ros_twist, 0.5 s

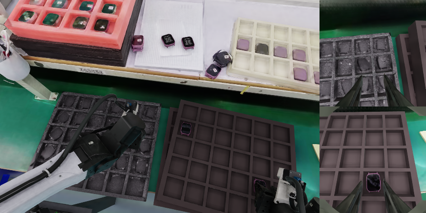R 202 -351 99, 61 -6 -79, -10 -99 0, 43. L 330 97 106, 56 -7 -82, -10 -100 1, 43. Camera 170 -23 699, 40 6 -92, 14 -99 0

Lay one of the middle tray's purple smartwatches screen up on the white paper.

right_twist: {linear: {x: -0.001, y: 0.001, z: 0.001}, angular: {x: 0.00, y: 0.00, z: 0.00}}
right_gripper: {position: 0.043}
left_twist: {linear: {x: 0.027, y: -0.143, z: 0.011}, angular: {x: 0.00, y: 0.00, z: -0.03}}
left_gripper: {position: 0.043}
